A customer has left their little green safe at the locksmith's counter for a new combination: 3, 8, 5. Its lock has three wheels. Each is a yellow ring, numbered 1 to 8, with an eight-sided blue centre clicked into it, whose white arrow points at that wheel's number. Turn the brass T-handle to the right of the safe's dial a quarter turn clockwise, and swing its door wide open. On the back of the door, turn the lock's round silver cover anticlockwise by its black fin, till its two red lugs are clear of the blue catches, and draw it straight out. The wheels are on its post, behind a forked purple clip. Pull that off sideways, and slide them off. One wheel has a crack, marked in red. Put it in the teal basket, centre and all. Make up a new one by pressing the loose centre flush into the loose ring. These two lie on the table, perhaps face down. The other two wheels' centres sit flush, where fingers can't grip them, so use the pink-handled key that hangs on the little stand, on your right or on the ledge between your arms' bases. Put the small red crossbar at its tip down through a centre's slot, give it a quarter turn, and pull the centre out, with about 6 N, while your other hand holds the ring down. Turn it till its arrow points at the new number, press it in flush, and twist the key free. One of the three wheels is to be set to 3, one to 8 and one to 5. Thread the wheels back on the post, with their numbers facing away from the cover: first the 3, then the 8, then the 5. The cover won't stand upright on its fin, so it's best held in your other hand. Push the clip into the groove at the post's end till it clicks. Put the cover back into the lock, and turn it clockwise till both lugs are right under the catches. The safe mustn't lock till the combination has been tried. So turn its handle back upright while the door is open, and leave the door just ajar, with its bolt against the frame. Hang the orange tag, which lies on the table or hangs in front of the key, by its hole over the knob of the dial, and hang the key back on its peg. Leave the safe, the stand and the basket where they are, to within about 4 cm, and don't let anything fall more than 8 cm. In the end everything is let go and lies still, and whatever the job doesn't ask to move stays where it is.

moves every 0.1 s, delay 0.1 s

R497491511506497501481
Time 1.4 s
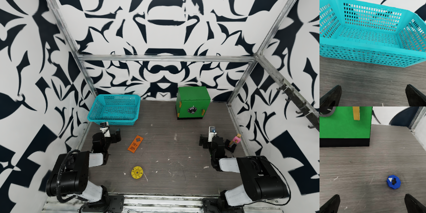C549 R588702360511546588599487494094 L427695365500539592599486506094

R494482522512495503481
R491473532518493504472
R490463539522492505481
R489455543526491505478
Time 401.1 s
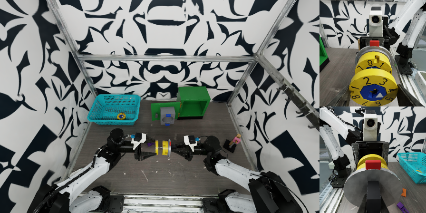C549 R517659319400498501501499600014 L501655317600507502502498400067

hold
hold
hold
hold
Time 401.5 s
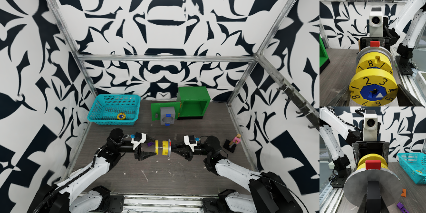C549 R517659319400498501501498600014 L501655318600507502503498400067

L501500499
L502501499499501501500
L503501499
L504501500
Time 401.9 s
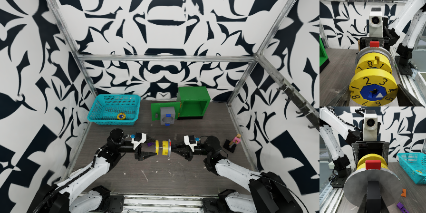C549 R517659319400498501501498600014 L501654317600507502502498400067

L504501501
L504501502499501501500
L504501502
L505501501
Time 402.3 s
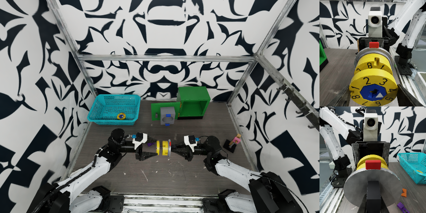C549 R517659319400498501501499600014 L502655317600507501501497400067

L505501500500502500500
L505500501
L503500501
L502499501
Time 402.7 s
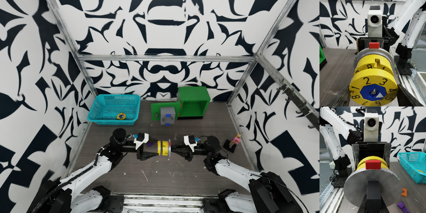C549 R517659319400499501501499600014 L504655317600507500500497400067

hold
hold
hold
hold
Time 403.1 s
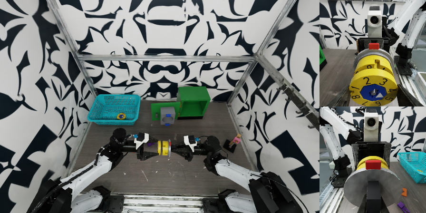C549 R517659319400499501501499600014 L504655317600507500500498400067

hold
hold
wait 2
L503500499
L505501499500501499500
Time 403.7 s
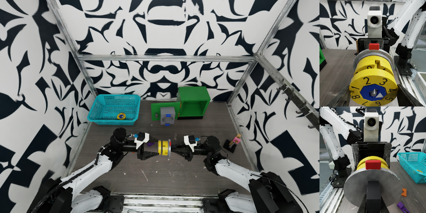C549 R517659319400498501501499600014 L504655317600507499500497400067

L508501500501502499500
L509501501
L509502500501501498500
L508502500
